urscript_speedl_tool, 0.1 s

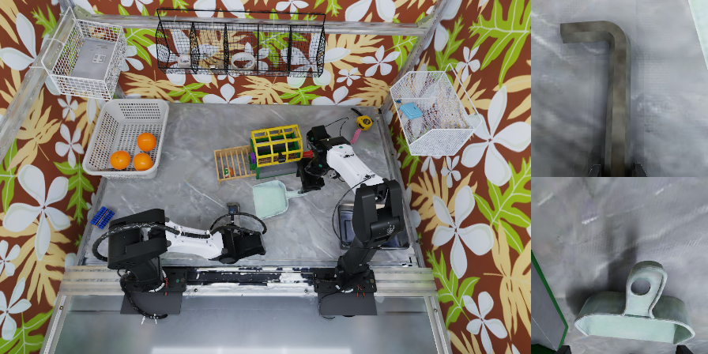R 144 887 476, -30 95 3, 17 8 -98, 60. L -82 967 329, 0 76 65, 100 1 -1, 16. Camera 981, 2 87 49, 100 -2 0

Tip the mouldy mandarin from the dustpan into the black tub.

speedl(in_tool([-0.007, -0.003, 0.008, -0.03, -0.08, 0.06]), a=5) # right
rq_move(89) # right
speedl(in_tool([0.001, 0.003, 0.003, 0.00, 0.00, 0.00]), a=5) # left
rq_move(255) # left
